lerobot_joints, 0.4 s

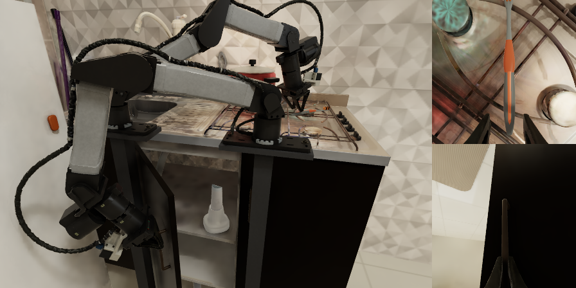R joints 119 167 93 -49 -1 2, -137 36 230, 25 -48 -84, 89 46 0, 8. L joints -56 151 136 -54 -2 -6, 336 -285 486, 24 -27 -93, -76 -65 -1, 38. Camera -536 -221 703, 89 24 -40, 26 -97 0
{"right_j1.pos": 119.1, "right_j2.pos": 166.7, "right_j3.pos": 93.0, "right_j4.pos": -48.9, "right_j5.pos": -0.9, "right_j6.pos": 1.6, "right_grip.pos": 8, "left_j1.pos": -56.2, "left_j2.pos": 151.3, "left_j3.pos": 136.2, "left_j4.pos": -54.0, "left_j5.pos": -2.3, "left_j6.pos": -5.9, "left_grip.pos": 41}

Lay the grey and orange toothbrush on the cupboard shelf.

{"right_j1.pos": 119.1, "right_j2.pos": 166.7, "right_j3.pos": 93.0, "right_j4.pos": -48.9, "right_j5.pos": -0.9, "right_j6.pos": 1.6, "right_grip.pos": 2, "left_j1.pos": -56.3, "left_j2.pos": 151.7, "left_j3.pos": 132.3, "left_j4.pos": -50.8, "left_j5.pos": -2.0, "left_j6.pos": -6.7, "left_grip.pos": 40}
